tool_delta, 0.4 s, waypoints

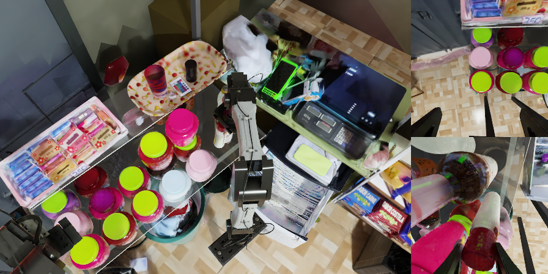R 65 960 538, -20 96 20, 68 28 -68, 39. L -390 825 124, -32 87 37, 76 1 65, 92. Camera 1231, 0 89 45, 100 0 0

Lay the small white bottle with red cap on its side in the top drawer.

R498533543496498488497 L500500500500500500500
